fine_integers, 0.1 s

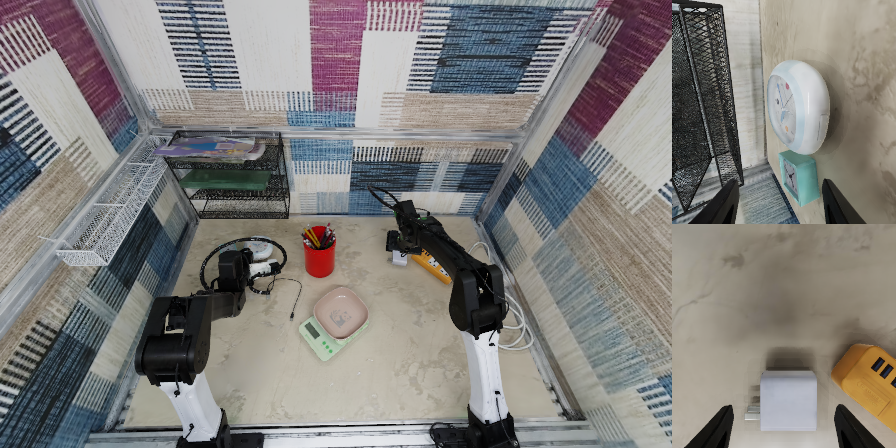R 546 -205 71, 43 -8 -90, -17 -99 1, 69. L 496 313 80, 89 4 -45, -45 -1 -89, 55. Camera -70 57 872, 67 -4 -74, -3 -100 2
54628,-20545,7109,30087,-2496,6972,6893,49630,31274,8042,-15686,15132,-9246,5485

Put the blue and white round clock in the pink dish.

54624,-20578,7142,30068,-2507,6967,6850,50131,30720,8378,-15461,15324,-9452,5358
